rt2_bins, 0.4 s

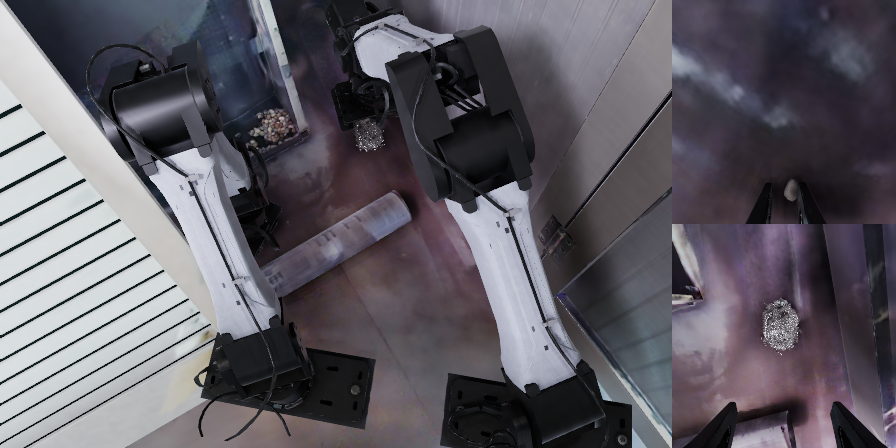R 436 117 130, 18 7 -98, 41 -91 1, 69. L 236 303 14, 5 19 -98, 96 -30 0, 20. Camera -46 1 912, 34 17 -93, 18 -98 -11

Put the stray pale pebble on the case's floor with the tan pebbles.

0 128 128 128 128 128 128 67 128 128 129 128 129 128 243
